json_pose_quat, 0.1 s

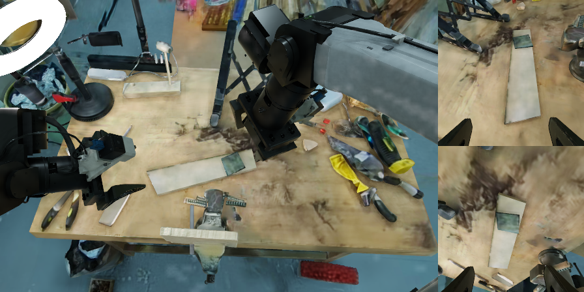R 319 -83 120, 5 21 -98, -90 -41 -13, 71. L 288 136 82, 32 -78 -54, -95 -28 -16, 77. Camera 54 -4 570, 49 -4 -87, -4 -100 2
{"right": {"position": [0.319, -0.083, 0.120], "rotation": [0.100, -0.838, 0.535, 0.037], "gripper": 0.071}, "left": {"position": [0.288, 0.136, 0.082], "rotation": [0.228, 0.678, -0.557, 0.423], "gripper": 0.077}}

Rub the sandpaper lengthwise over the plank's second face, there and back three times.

{"done": true}
